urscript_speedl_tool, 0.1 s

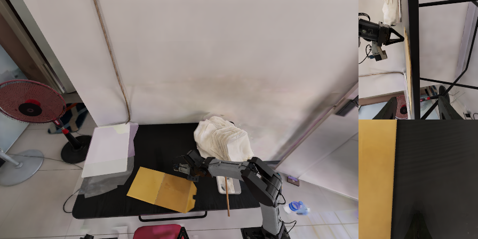R 56 879 400, -32 90 28, 19 -23 96, 3. L 22 890 118, 2 21 98, 0 98 -21, 54. Camera 894, 0 73 69, 100 -1 0

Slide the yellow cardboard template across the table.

speedl(in_tool([0.004, -0.063, -0.015, -0.04, -0.02, 0.01]), a=5) # right
rq_move(248) # right
speedl(in_tool([0.000, 0.000, 0.000, 0.00, 0.00, 0.00]), a=5) # left
rq_move(103) # left
